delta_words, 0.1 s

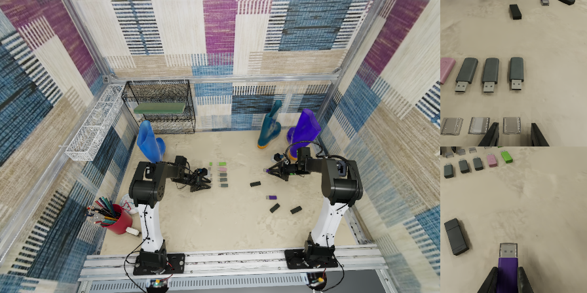R 258 851 531, -80 54 27, 33 2 94, 19. L -73 879 469, 87 50 2, 3 -2 -100, 29. Camera 896, -1 77 64, 100 1 0

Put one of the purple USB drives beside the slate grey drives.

R left 30 up 25 near 11 ccw 3 tipright 1 close 14 L up 9 near 1 tipaway 0 open 1
